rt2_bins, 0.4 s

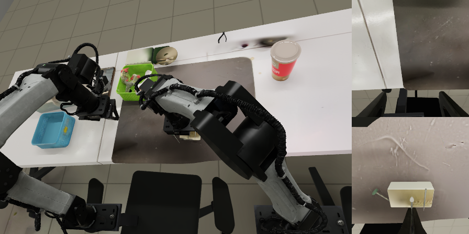R 258 -24 50, -1 -1 -100, -7 -100 1, 1. L 303 239 123, 0 0 -100, -7 -100 0, 69. Camera -27 -189 717, 44 27 -86, 4 -96 -28

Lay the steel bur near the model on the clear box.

0 129 129 124 127 126 131 255 128 128 127 128 129 128 65
